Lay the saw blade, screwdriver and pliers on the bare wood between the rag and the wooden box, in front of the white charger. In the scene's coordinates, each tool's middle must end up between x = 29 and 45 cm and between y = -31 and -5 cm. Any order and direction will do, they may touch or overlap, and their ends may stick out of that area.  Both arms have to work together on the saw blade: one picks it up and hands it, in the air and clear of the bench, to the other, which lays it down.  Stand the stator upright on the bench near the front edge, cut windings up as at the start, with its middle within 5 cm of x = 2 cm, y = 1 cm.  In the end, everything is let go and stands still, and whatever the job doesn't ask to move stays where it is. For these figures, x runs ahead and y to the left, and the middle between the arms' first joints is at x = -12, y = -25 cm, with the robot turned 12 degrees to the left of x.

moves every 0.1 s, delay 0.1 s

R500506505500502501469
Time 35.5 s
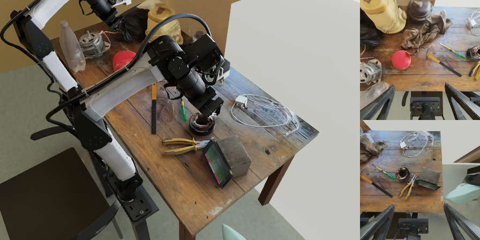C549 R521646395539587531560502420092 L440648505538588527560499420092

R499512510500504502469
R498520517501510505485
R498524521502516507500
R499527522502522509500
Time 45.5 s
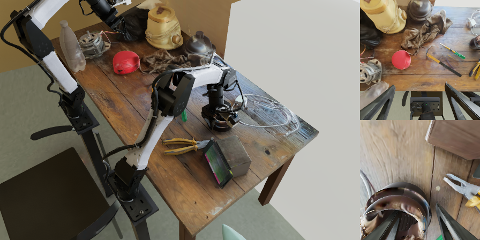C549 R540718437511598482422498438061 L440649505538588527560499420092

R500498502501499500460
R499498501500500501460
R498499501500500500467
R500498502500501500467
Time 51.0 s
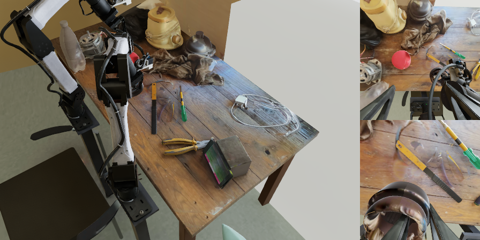C549 R454700472518597515573497431031 L440649505538588527560499420092

R463527515497485505490
R470527512498489505490
R475526511498491505490
R476527511498493505490
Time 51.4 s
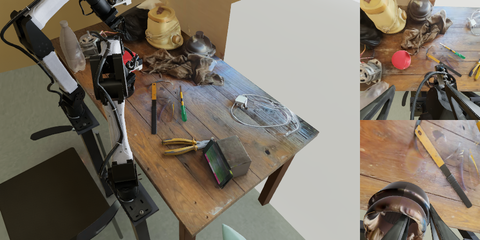C549 R445706476515597516581497442031 L440649505538588527560499420092

R478526508497493505490
R481526505497494505490
R484525505498495505490
R485524504498496505490
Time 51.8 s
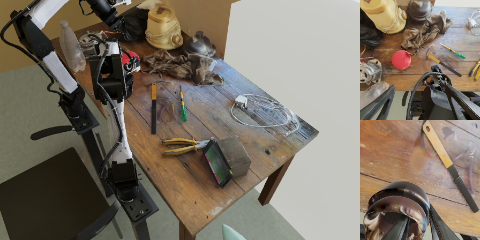C549 R443709478515597516583496444031 L440649505538588527560499420092

R486525501497496505490
R487529497495496504490
R487531496495496504490
R488533494494496504490
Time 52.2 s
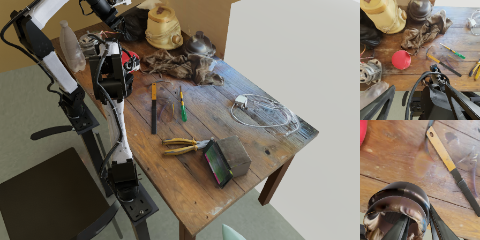C549 R442709480515597520583499444031 L440649505538588527560499420092

R488535492493496504490
R488533492493496504490
R488530492493496504490
R488528492494496504490
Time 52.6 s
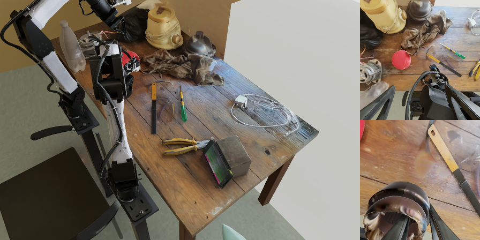C549 R442711480515597520583499444031 L440649505538588527560499420092

R488527493494496504490
R488526492494496504490
R488525492494496504490
R489523492494497504490
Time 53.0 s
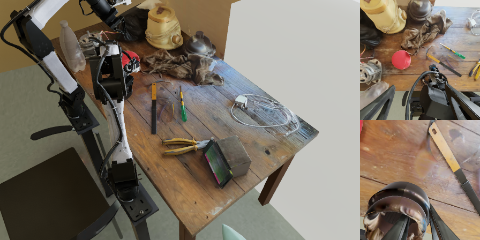C549 R442713480514597519583499444031 L440649505538588527560499420092

R491517494495497503490
R495507497498499503490
R498505499
R499504498
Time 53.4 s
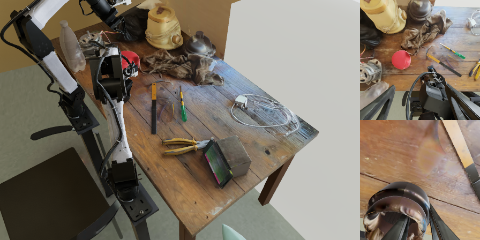C549 R439717479510598516584500447031 L440649505538588527560499420092

R501504498
R501503498
R501503498
R501503498499500499528
R501503498499500499528
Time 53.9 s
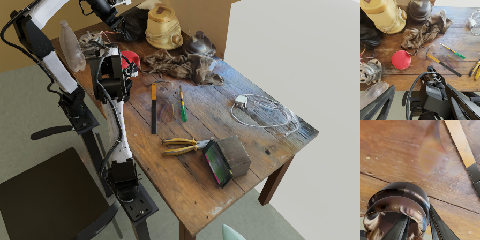C549 R439717479510598516585500447035 L440649505538588527560499420092

R501503498499500499523
R502504496
R502504496
R502503496
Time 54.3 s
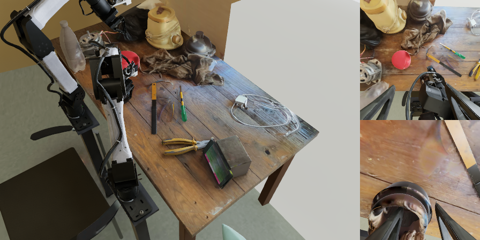C549 R439717479510598517585501447057 L440649505538588527560499420092

R501495495
R500487494
R498473494
R496458497
R496450499504500501500
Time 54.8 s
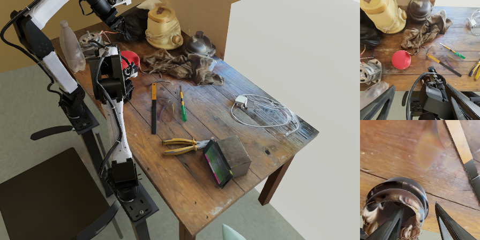C549 R439715476511599512585497447058 L440649505538588527560499420092

R498448501505501501500
R510461494505503501519
R521475486505504500519
R532485476502505499510
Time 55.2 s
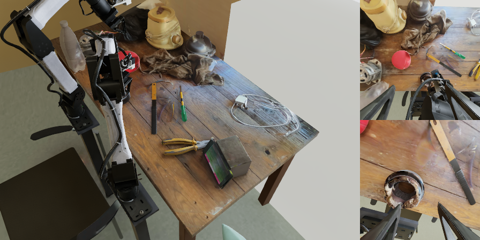C549 R439702473510598514585498448072 L440649505538588527560499420092

R540491474501506498500
R534495482501505498500
R533497481501506498500 L506505496500500500462
R535498478501506497500 L511509492500499500462
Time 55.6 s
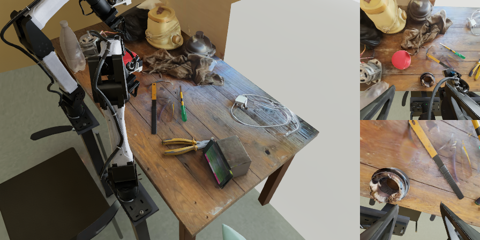C549 R448700465511598515582499443077 L440649505538588527560499420074

R541498473500509496500 L519517487499498500481
R544496474501511495500 L521520484499495501500
R543496474501512495500 L523522482498492501500
R543498473501513494500 L523523482498490501500
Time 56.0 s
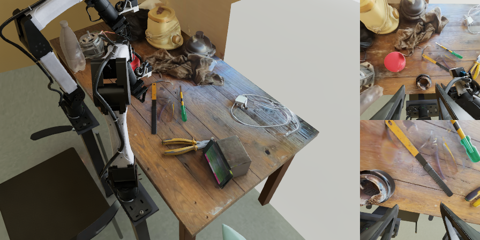C549 R457700457514598513577497437077 L448654500538589524558497418055

R543498473502515494500 L524524484497487501500
R543499472502517493500 L524525484496486502500
R544501472502518493500 L525528486495484502500
R544503471502518493500 L526530486495483503500
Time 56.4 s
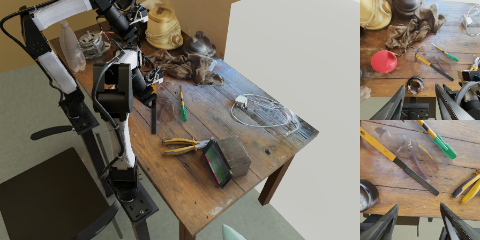C549 R469699448520597512568495427077 L457661492536590524563495422055

R543505471502518493500 L526530486495481503500
R542506470502518493500 L526529485495480503500
R541507470502517492500 L525529485495479503500
R542507469502517492500 L526529485495478503500
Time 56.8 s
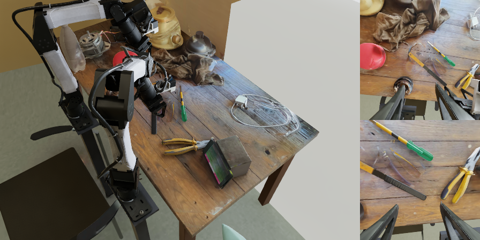C549 R481701440527596511555494416077 L467670486530593522573493432055

R541507469502517492500 L527528486495477503500
R541508469502517492500 L530525487496477501500
R540509468503517492500 L533519487497478499500
R540510467502517493500 L534516487498478498500
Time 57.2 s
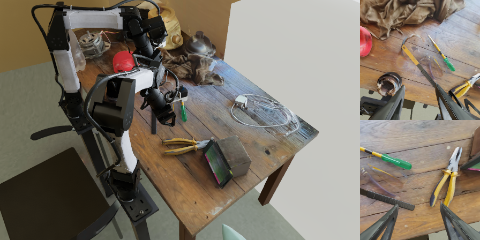C549 R492704432534593510540495409077 L474682479518596520584495447055

R537510468502515493500 L535517486498478499500
R534511470502514494500 L534519486498478499500
R529511473501512494500 L532522485498478500500
R525510476500511495500 L530522485498478501500
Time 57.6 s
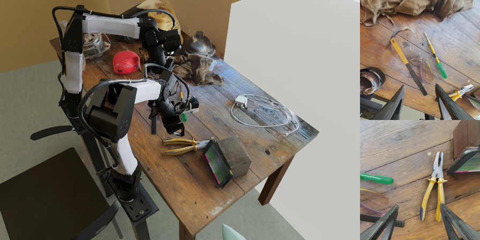C549 R503708424541591509525499403077 L485690473512597518593495463055

R521509480499509495500 L531523485499479501500
R519508481500508496500 L530524485499479501500
R516507483500507496500 L528524485500481501500
R514507484499506496500 L526523486500482501500
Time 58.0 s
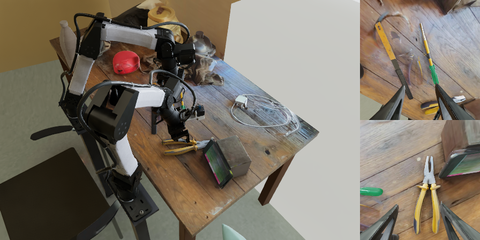C549 R509711419545589508516501401077 L496700467505598517599498484055

R512507486498505497500 L522520488500483501500
R512507486498504497500 L519518490500485501500
R511509487498503498500 L516515492500487501500
R509512487497502499500 L514513493500488500500
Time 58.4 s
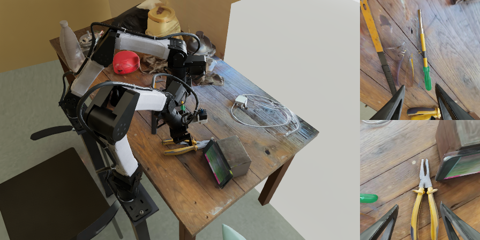C549 R511713417547588508513502401077 L501707464500599517600500496055

R507510489497502499500 L511512493500490500500
R505508491496502500500 L509511494500492501500
R504507491496501500500 L506507495500495501500
R504506492496501500500 L506507495500496500500
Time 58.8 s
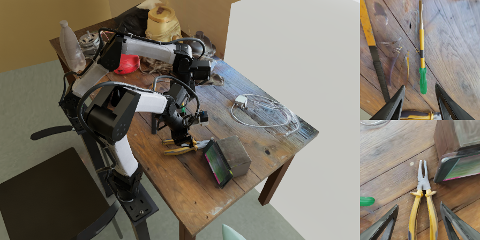C549 R512714417548587508513503401077 L504710463498599517600501505055

R504506492496502500500 L505507495
R504506492497502500500 L506507495
R503506493497502500500 L506509495
R502504495 L506510496
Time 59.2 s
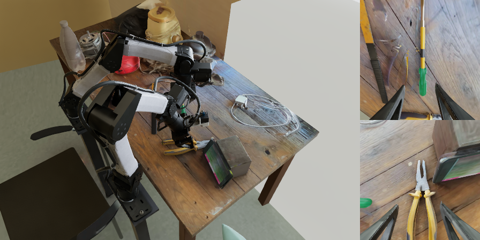C549 R512714415548588507512501401077 L504712462497599517600502508055

R501502497 L505509496
R501501498 L505508496
L504507496
L503507497
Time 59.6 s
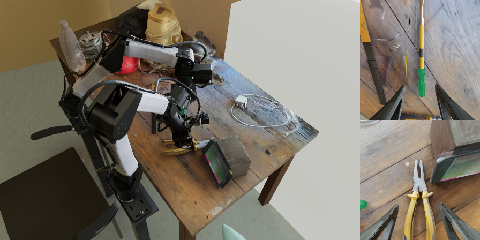C549 R513715414548588505511499401077 L504713462497599517600502508055

L503507497
L503506497
L503506497
L503504498
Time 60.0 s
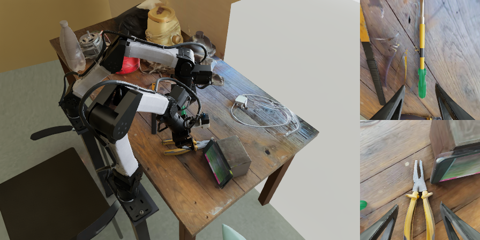C549 R513715414548588505511499401077 L504714461496599517600503508055

L503500499
L503498500
L503498500
hold
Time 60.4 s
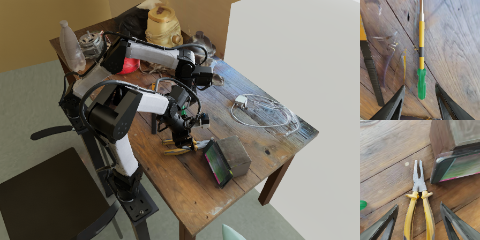C549 R513715414548588505511499401077 L505715461496599517600502508055

hold
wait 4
R499507500 L501508499
R499514500 L502516498500499500500
R498520499 L500523498
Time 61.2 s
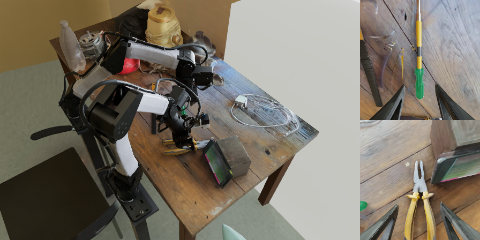C549 R513717415548587506511500401077 L507716461499599517600499508055

R497521499 L495527498500499503500
R498516499 L490525499500499505500
R498512499 L487522500500499506500
R499506500 L488516500500500505500
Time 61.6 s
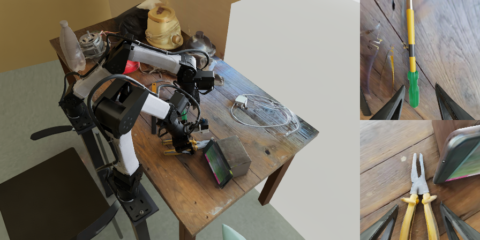C549 R513723414548588505511500401077 L509720460500599517600498509055

R499502500 L489512501500500504500
R498502499 L489510500500500504500
R498502499 L489509501500500504500
R498502499 L489508501500500504500
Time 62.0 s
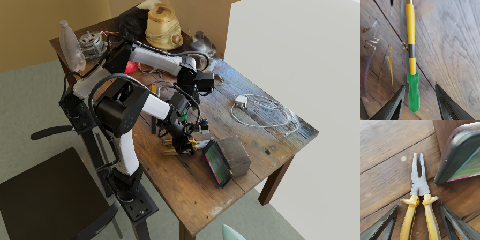C549 R513723415548587506511500401077 L508722460500599517600498509055

R498502499 L489508501500500504500
R498502499 L492505500500500503500
R498502499 L496501500
R498502499499499501460 L497501500500500501460
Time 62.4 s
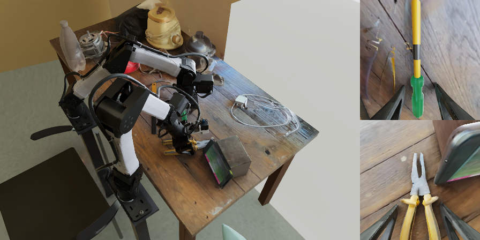C549 R513723415548587506511500401077 L507724460497599517600501509055

R498502499499499500460 L497501500500500501460
R498502499499499501460 L497501500500500501466
R498502499499499501460 L497500500500500501478
R498502499499499501460 L497500500500500501478
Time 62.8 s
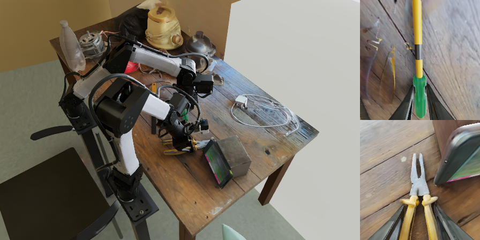C549 R513723415549587506511500401053 L507724460497599517600501509023

R498502499499499501460 L497500500500500501478
R498496501 L498494500
R499489502 L498488500
R502479506 L499478500
R504470510 L502469500
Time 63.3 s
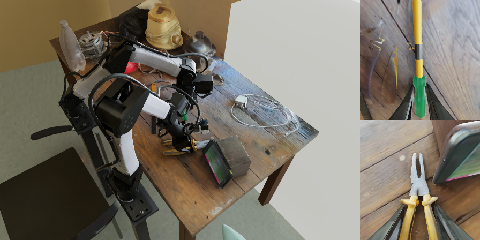C549 R512723413546589502511496401053 L504724460493598517599506509023

R508461517505500497490 L511460500500500495490
R512452524508500495490 L517454500500500492490
R515454528511500493490 L516462500500500492490
R515460527512500492490 L514473501500500492490
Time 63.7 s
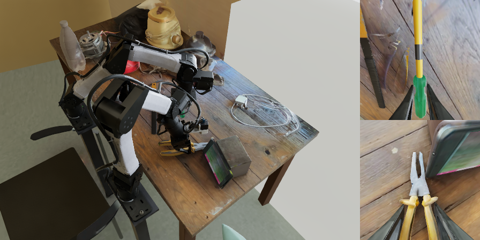C549 R511719412542591496512491401053 L503717460491598517599507509023

R512468522511500493490 L512479501500500493490
R510472519510500493490 L512480501500500493490
R511472519510500493490 L512480501500500493490
R511472519510500493490 L512480501500500493490
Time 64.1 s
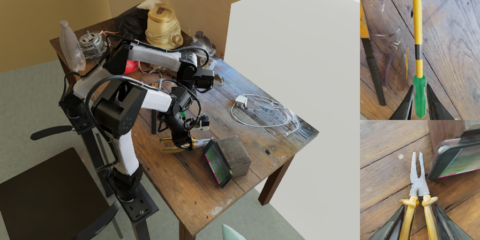C549 R511718413543590498512492401053 L504716460492598517599507509023

R510475518508500494490 L510482501500500494490
R507484512505500496490 L506485501500500496490
R503493505502500498490 L503489501
R501498500 L502491501
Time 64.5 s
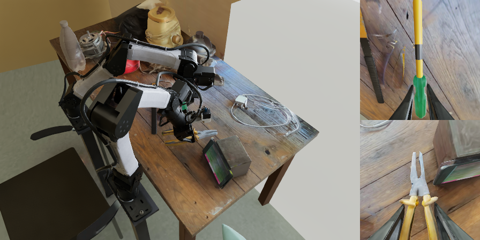C549 R514711417547588505512499401053 L506713460495598517600503509022

L501494501
L501497501
hold
hold
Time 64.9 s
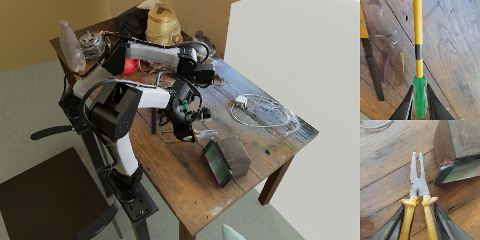C549 R514711417547588505512499401053 L506711460497599517600501509022

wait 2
L500498500500506500490
L500494500500512500490
L499489502500519500490
L498487504500524501490
